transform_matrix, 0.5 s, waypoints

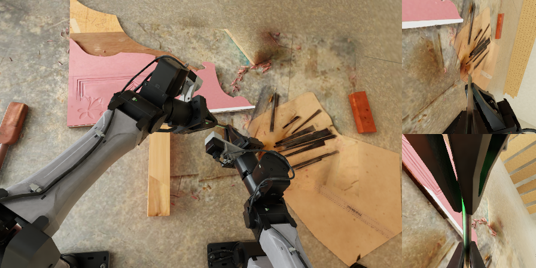R 329 -186 146, 90 25 -36, 44 -52 74, 8. L 340 -134 177, 0 -82 -58, 1 -58 82, 7. Camera 152 -24 712, 28 -14 -95, -4 -99 14
right matrix: 0.005 0.438 0.899 0.329 0.820 -0.516 0.248 -0.186 0.573 0.736 -0.362 0.146; gripper: 0.008
left matrix: 1.000 0.012 -0.002 0.340 0.006 -0.578 -0.816 -0.134 -0.011 0.816 -0.578 0.177; gripper: 0.007

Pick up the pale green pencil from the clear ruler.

right matrix: 0.009 0.433 0.901 0.330 0.819 -0.521 0.242 -0.187 0.574 0.736 -0.359 0.146; gripper: 0.000
left matrix: 1.000 0.015 0.006 0.339 0.014 -0.584 -0.811 -0.132 -0.009 0.811 -0.585 0.179; gripper: 0.000
